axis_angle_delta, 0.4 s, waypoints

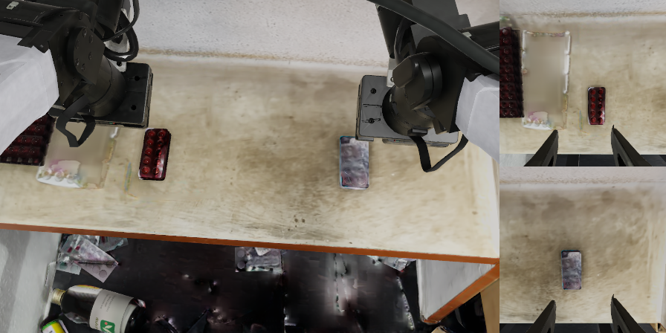R 342 -130 120, 34 1 -94, 0 -100 -1, 50. L 339 191 120, 34 1 -94, 0 -100 -1, 50. Camera 1 3 700, 43 4 -90, 8 -100 -1

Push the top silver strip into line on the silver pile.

done
